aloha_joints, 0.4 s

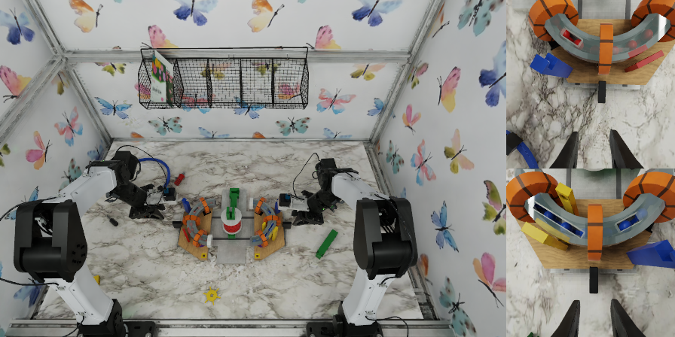R joints 4 106 70 -53 -29 -86, 324 -198 76, 0 50 -87, 100 0 0, 32. L joints 0 103 74 -59 26 89, 331 238 100, 5 -43 -90, -100 -3 -4, 31. Camera -122 -60 883, 63 0 -78, 0 -100 0
[0.007, 1.792, 1.291, -1.022, 0.458, 1.550, 0.33, 0.066, 1.844, 1.230, -0.925, -0.507, -1.497, 0.34]

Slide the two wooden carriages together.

[-0.005, 1.838, 1.250, -0.982, 0.533, 1.566, 0.33, 0.066, 1.844, 1.230, -0.925, -0.507, -1.497, 0.33]
